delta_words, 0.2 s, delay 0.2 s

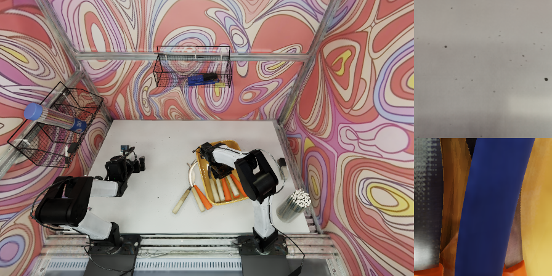R 106 843 456, 37 92 13, 86 -39 32, 20. L -378 798 524, -4 45 89, 100 0 4, 93. Camera 883, 0 77 64, 100 0 0

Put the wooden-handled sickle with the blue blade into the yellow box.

R right 0 tipaway 0 open 13 L right 0
